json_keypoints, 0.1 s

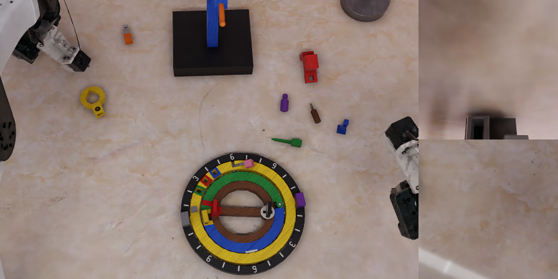R 204 -281 131, 38 18 -91, 43 -90 -1, 0. L 531 351 31, 20 47 -86, -92 40 0, 43. Camera -6 -1 845, 39 0 -92, 0 -100 0
{"right": {"points": [158.5, -303.2, 240.0, 199.4, -272.1, 131.1, 207.9, -290.1, 131.0]}, "left": {"points": [506.7, 295.1, 134.2, 501.8, 363.8, 30.9, 560.0, 338.7, 30.9]}}

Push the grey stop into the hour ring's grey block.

{"right": {"points": [158.6, -302.9, 240.1, 199.4, -272.0, 131.1, 207.9, -290.1, 131.0]}, "left": {"points": [505.2, 294.9, 131.8, 499.7, 362.9, 28.1, 558.1, 337.4, 27.9]}}
